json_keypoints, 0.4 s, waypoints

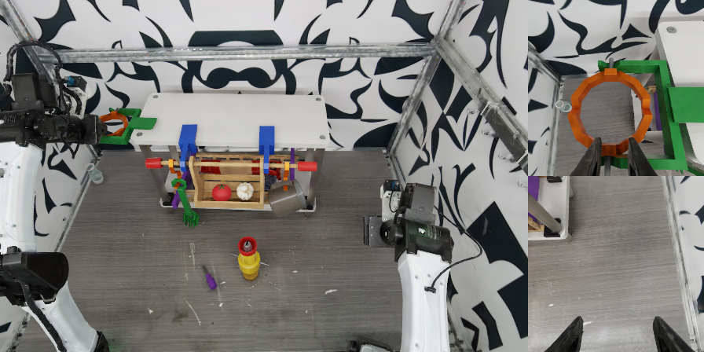R 268 -362 222, 57 -5 -82, -8 -100 1, 65. L 476 328 367, 74 -8 -66, -10 -100 1, 25. Camera -110 -83 889, 63 0 -77, -1 -100 -1
{"right": {"points": [200.4, -355.4, 321.1, 271.8, -319.3, 222.1, 264.8, -403.9, 222.6]}, "left": {"points": [386.9, 337.4, 446.5, 473.9, 305.5, 366.9, 478.3, 350.7, 366.6]}}

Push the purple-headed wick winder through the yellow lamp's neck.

{"right": {"points": [200.3, -355.4, 321.0, 271.8, -319.1, 222.0, 264.9, -404.2, 222.7]}, "left": {"points": [388.3, 341.0, 443.0, 473.1, 308.7, 361.4, 478.0, 352.5, 361.0]}}
